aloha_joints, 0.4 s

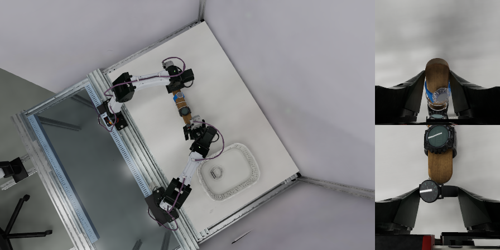R joints 29 113 76 -16 -44 -34, 348 5 87, 4 82 -58, 98 -14 -13, 75. L joints -10 118 95 -69 -15 -92, 385 247 78, 3 26 -97, 99 -14 0, 49. Camera 246 -106 1397, 7 10 -99, 86 -51 1
[-0.183, 2.062, 1.663, -1.203, -0.267, -1.612, 0.57, 0.498, 1.972, 1.324, -0.286, -0.770, -0.585, 0.88]

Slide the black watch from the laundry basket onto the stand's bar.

[-0.183, 2.062, 1.663, -1.203, -0.267, -1.613, 0.44, 0.503, 1.979, 1.325, -0.289, -0.760, -0.586, 0.71]
